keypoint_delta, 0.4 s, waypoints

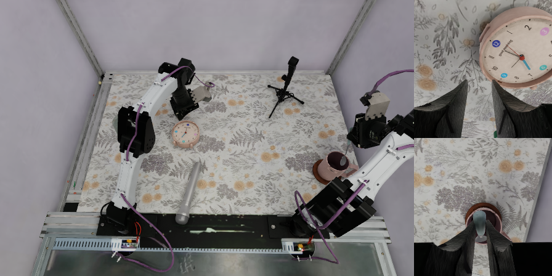R 446 694 415, -18 67 72, 97 -1 25, 11. L -129 857 616, 16 99 6, 32 1 -95, 28. Camera 945, -2 86 51, 100 2 0

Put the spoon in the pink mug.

R505535504508498502486499496 L500499500499501505502501497
